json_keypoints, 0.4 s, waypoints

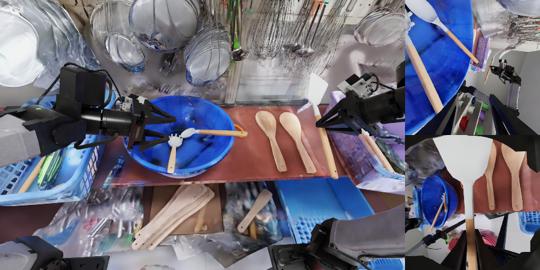R 257 -347 232, 40 47 -79, -13 -82 -55, 15. L 259 51 227, 21 -90 -38, 16 -35 92, 55. Camera -69 -5 558, 67 -6 -74, -6 -100 3
{"right": {"points": [208.7, -402.9, 326.5, 258.9, -332.3, 241.6, 254.3, -361.3, 222.1]}, "left": {"points": [233.4, 159.0, 272.2, 264.9, 37.7, 261.6, 252.8, 64.0, 192.1]}}

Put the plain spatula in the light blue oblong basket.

{"right": {"points": [227.2, -304.7, 309.9, 275.6, -207.9, 257.0, 274.9, -218.8, 240.2]}, "left": {"points": [177.6, 144.4, 279.9, 208.8, 28.9, 318.8, 208.3, 28.0, 243.2]}}
